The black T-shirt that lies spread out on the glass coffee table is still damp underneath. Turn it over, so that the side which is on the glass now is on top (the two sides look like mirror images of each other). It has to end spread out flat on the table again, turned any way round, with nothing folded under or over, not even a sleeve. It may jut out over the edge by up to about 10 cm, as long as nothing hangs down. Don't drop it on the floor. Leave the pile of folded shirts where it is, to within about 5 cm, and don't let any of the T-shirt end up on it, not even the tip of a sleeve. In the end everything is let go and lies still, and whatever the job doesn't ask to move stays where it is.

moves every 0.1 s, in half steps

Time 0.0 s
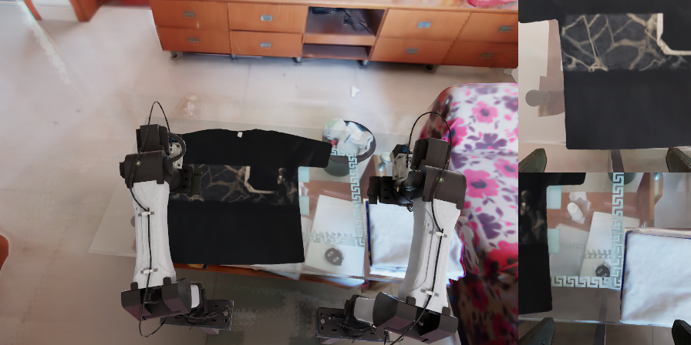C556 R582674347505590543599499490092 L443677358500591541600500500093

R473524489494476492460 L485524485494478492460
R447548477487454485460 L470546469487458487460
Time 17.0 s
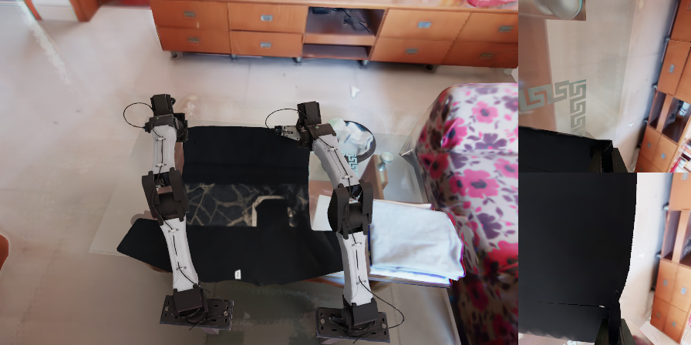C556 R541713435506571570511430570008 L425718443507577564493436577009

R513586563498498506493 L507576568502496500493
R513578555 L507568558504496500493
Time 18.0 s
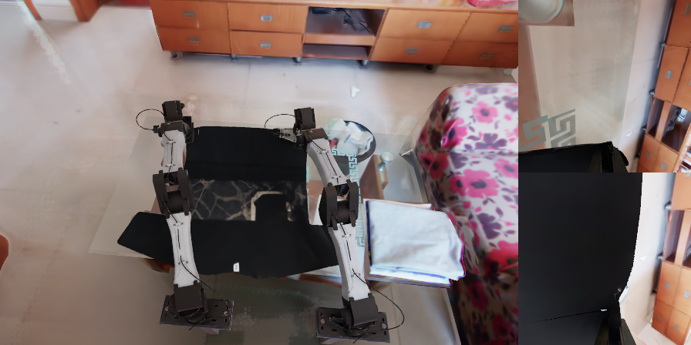C556 R541728446507570571512428569008 L425731455503573568494432574009

R514522505 L508526504498500494493
R514524505 L508526504498500494493
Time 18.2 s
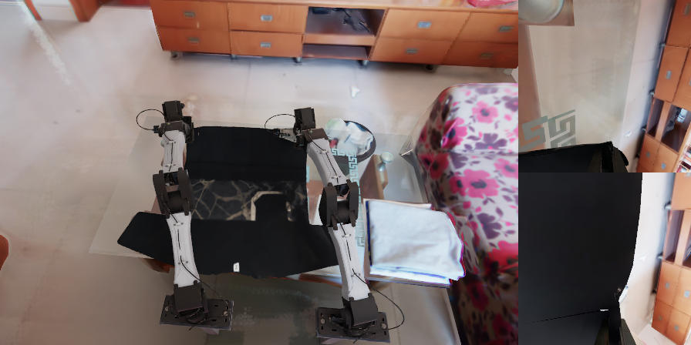C556 R541728446507570571512428569008 L425732455503573568494432573009

R512522505 L508526502
R512518503 L508520502
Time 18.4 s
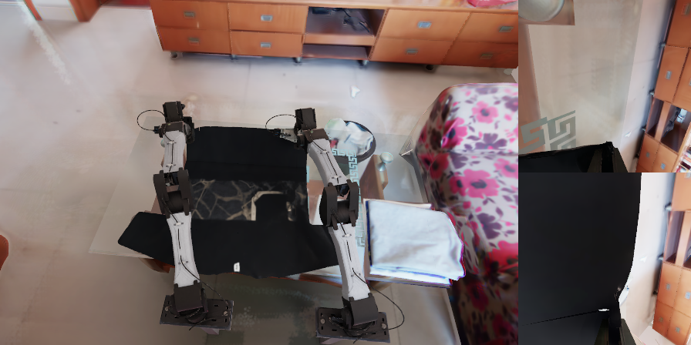C556 R542729447506570571512428569008 L426733455503573568494432573009

R510514502 L506516500
R506514500 L504516500
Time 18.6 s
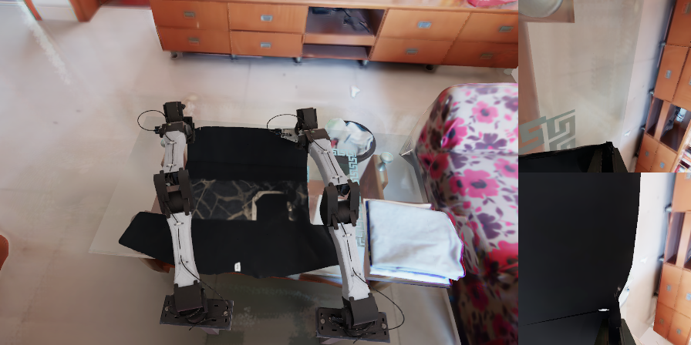C556 R542729447505570571512429569008 L426733455504573568493432573009

R504512498 L502514498
R504510498 L500512498
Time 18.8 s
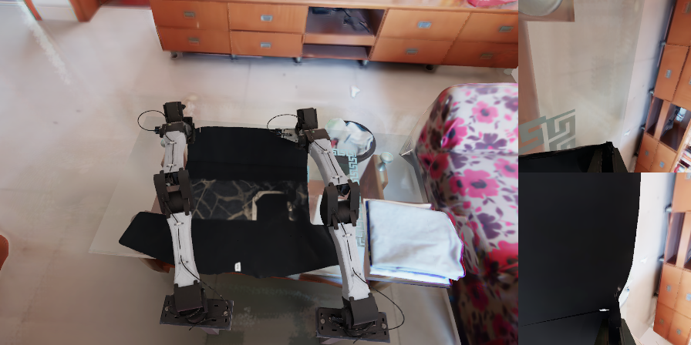C556 R542729447505570571512429569008 L426733456504573568493432573009

R504510498 L500512498
R502510498 L500510498
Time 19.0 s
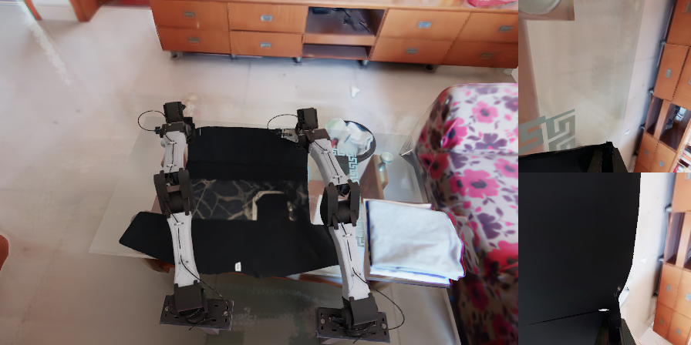C556 R542729447505570571512429569008 L427733456505573568493432573009

R502510498 L500510496
R502508498 L498508496
R502508498 L498510496
R502508498 L498510496
R500508498 L498508496
R500506498 L498508496
R500506498 L498508496
R500504498 L498508496
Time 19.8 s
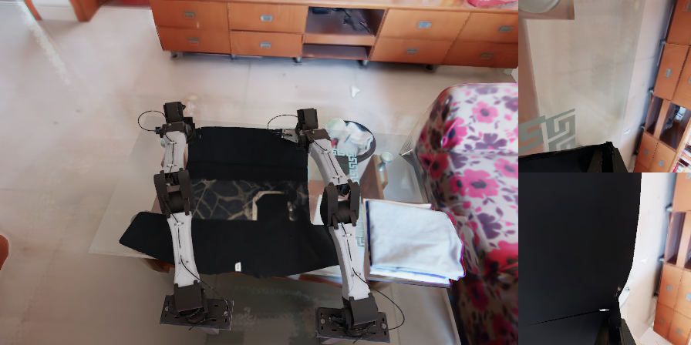C556 R543730447505570571512429569008 L427734456505573568493432573009

R500504498 L498508496
R500504498 L498508496
R500504498 L498508496
L498506496
R500504498 L498506496
R500492494500502500529 L498494492498498500529
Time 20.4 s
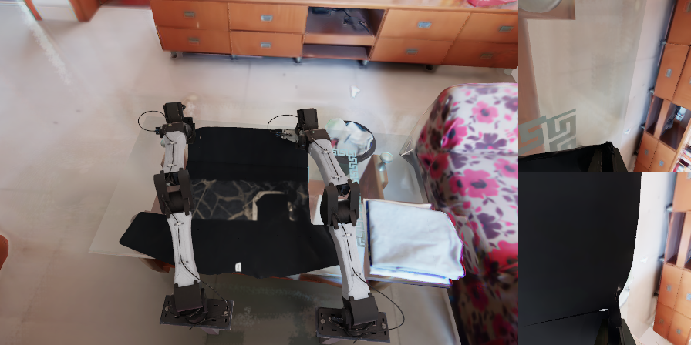C556 R543730447506570571512429569013 L427734455505574568492433574013

R499482488500500500529 L497484488498498500529
R497464480500500502519 L497464482500500502520
